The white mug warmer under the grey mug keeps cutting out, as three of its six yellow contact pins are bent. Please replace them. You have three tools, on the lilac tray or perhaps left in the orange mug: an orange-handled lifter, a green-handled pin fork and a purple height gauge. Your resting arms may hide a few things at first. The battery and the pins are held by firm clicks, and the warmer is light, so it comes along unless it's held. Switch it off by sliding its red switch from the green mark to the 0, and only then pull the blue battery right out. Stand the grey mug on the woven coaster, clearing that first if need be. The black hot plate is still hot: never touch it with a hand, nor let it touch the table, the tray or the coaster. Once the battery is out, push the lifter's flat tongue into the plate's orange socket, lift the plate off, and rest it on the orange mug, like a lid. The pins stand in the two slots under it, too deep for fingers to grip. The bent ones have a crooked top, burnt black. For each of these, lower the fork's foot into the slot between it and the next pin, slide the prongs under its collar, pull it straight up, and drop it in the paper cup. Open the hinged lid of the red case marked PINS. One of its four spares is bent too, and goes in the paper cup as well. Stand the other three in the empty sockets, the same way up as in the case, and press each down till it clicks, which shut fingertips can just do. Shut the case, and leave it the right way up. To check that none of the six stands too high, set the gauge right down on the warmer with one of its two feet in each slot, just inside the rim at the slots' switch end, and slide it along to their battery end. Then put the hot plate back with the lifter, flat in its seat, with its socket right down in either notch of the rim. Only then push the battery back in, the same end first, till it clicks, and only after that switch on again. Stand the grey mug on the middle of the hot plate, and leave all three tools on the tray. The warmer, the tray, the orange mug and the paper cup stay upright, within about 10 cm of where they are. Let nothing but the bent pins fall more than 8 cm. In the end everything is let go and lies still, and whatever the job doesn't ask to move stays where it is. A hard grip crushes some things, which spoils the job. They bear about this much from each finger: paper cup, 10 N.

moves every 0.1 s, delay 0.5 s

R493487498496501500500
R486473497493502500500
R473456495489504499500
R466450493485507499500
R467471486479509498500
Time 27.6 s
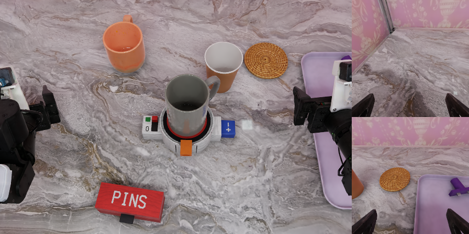C564 R564661345486535593599505513094 L409664347474537589597508525094

R474494481475511497500
R480508479474513496500
R492511483480511496500
R490503486484511496500
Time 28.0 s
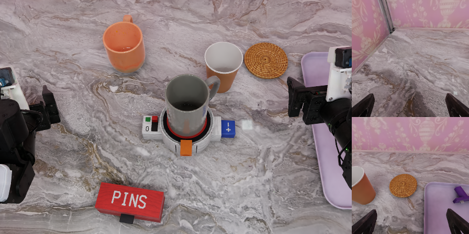C564 R556648345484535592599505515094 L409664347474537589597508525094

R485499487486510496500
R473490488487509497500
R481491491491508498500
R485492490490509498500
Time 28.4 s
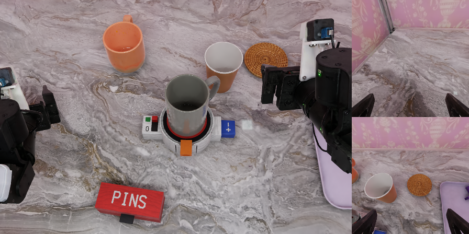C564 R542638342486550586599507512094 L409664347474537589597508525094

R483493488489510497500
R473488488488509497500
R481490490491507497500
R485492489490508496500
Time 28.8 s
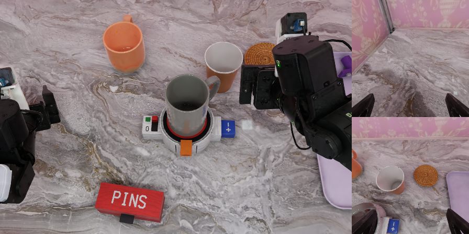C564 R532636339491560579600506507094 L409664347474537589597508525094

R484493487489509495500
R475488487488509495500
R482492487491507496500
R487500486489508495500
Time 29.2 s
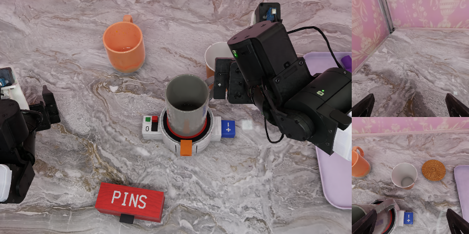C564 R521632337493567574600507503094 L409664347474537589597508525094

R489507486488508494500
R483507489489508495500
R483508487490506495500
R493506488492505495500
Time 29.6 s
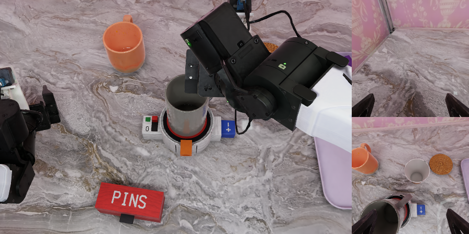C564 R510627335496574567600507498094 L409664347474537589597508525094

R498507491493505496500
R500509492494504496500
R498511493494503497500
R497511493495502497500
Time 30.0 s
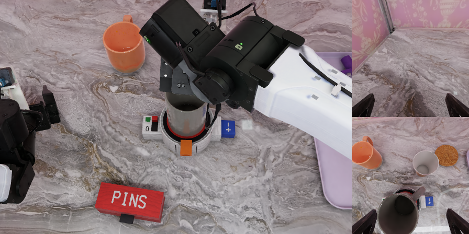C564 R502627333500580560600505493094 L409664347474537589597508525094

R497509494495502497500
R496508495496502498500
R496507495496502498500
R497507494496502498500
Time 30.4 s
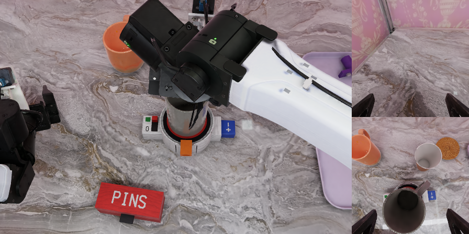C564 R499629331504583556599503489094 L409664347474537589597508525094

R499505495497501498500
R501503496498501498500
R502502497498501497500
R503502497498500497500
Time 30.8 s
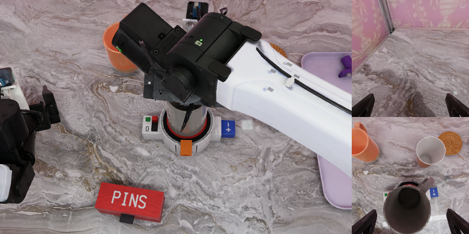C564 R498632330505585553599502487094 L409664347474537589597508525094

R502502497498500497500
R503502497498500497500
R502501497
R502501498
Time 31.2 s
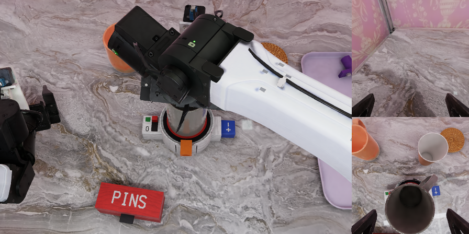C564 R496633330505585552599502486094 L409664347474537589597508525094

hold
hold
hold
hold
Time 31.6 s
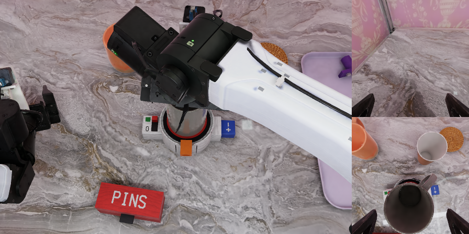C564 R497633329507586551599501486094 L409664347474537589597508525094

hold
R496508497
R493515494
R493516494
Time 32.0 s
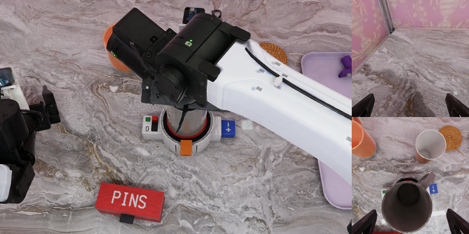C564 R497634329508586550599499486094 L409664347474537589597508525094

R496519498
R499518504
R501518507
R501514506
R500511506
